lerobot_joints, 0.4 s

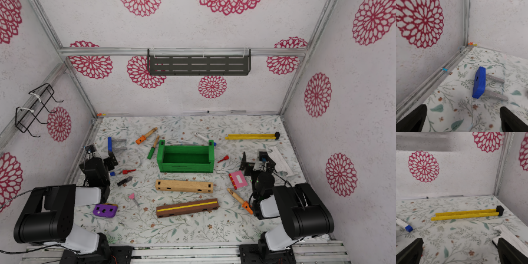R joints 5 90 9 77 12 1, 357 -304 142, 99 -10 -5, -10 -99 0, 92. L joints 5 90 22 49 -22 -6, 380 401 119, 85 45 -28, 46 -89 -2, 92. Camera -117 -51 881, 64 0 -77, -1 -100 -1
{"right_j1.pos": 5.2, "right_j2.pos": 90.3, "right_j3.pos": 9.3, "right_j4.pos": 77.1, "right_j5.pos": 11.5, "right_j6.pos": 0.7, "right_grip.pos": 100, "left_j1.pos": 5.5, "left_j2.pos": 89.7, "left_j3.pos": 22.2, "left_j4.pos": 48.8, "left_j5.pos": -21.7, "left_j6.pos": -6.0, "left_grip.pos": 100}

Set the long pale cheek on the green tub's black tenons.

{"right_j1.pos": 4.8, "right_j2.pos": 85.7, "right_j3.pos": 9.1, "right_j4.pos": 68.1, "right_j5.pos": 6.8, "right_j6.pos": -3.9, "right_grip.pos": 59, "left_j1.pos": 5.5, "left_j2.pos": 89.7, "left_j3.pos": 22.2, "left_j4.pos": 48.8, "left_j5.pos": -21.7, "left_j6.pos": -6.0, "left_grip.pos": 100}
